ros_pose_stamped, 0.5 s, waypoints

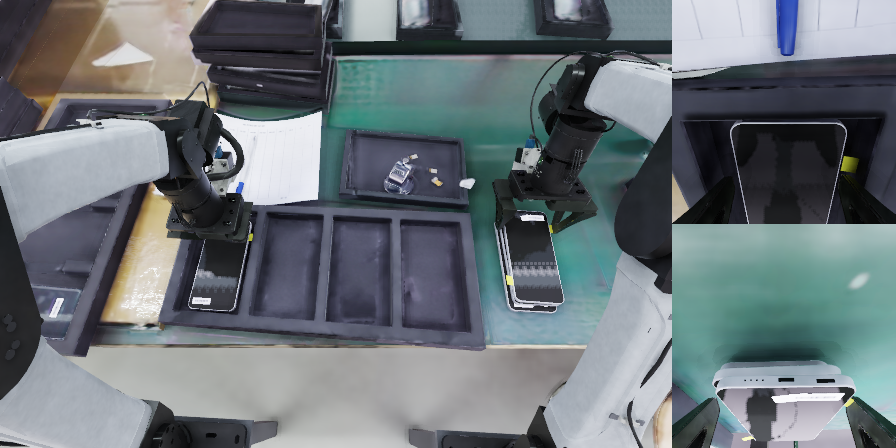R 351 -301 31, -31 1 -95, -2 -100 0, 92. L 310 214 35, 4 0 -100, -2 -100 0, 74. Camera 54 2 572, 47 4 -88, 5 -100 -2
right_pose: {position: {x: 0.3511, y: -0.3013, z: 0.0314}, orientation: {x: -0.987, y: 0.012, z: 0.158, w: 0.002}}
right_gripper: {position: 0.0917}
left_pose: {position: {x: 0.3100, y: 0.2143, z: 0.0350}, orientation: {x: -1.000, y: 0.011, z: -0.019, w: 0.002}}
left_gripper: {position: 0.0739}

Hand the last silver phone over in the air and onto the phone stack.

right_pose: {position: {x: 0.3511, y: -0.3013, z: 0.0312}, orientation: {x: -0.987, y: 0.012, z: 0.158, w: 0.002}}
right_gripper: {position: 0.0919}
left_pose: {position: {x: 0.3062, y: 0.2144, z: 0.0328}, orientation: {x: -1.000, y: 0.011, z: -0.014, w: 0.000}}
left_gripper: {position: 0.0738}
